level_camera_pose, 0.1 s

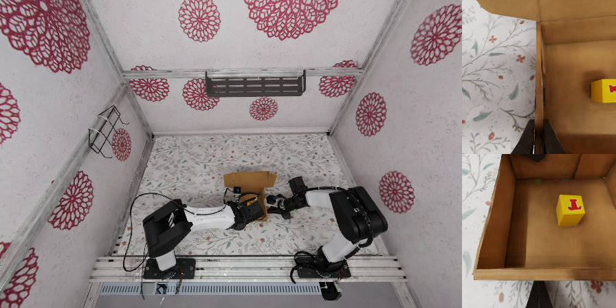R 160 874 358, -76 65 -2, -1 2 100, 0. L -5 844 352, -9 81 58, 99 12 -2, 12. Camera 891, -2 78 63, 100 2 0
R540719339424565498499502600000 L499711338491581558599512498012

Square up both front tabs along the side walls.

L499710338491581559599512498004
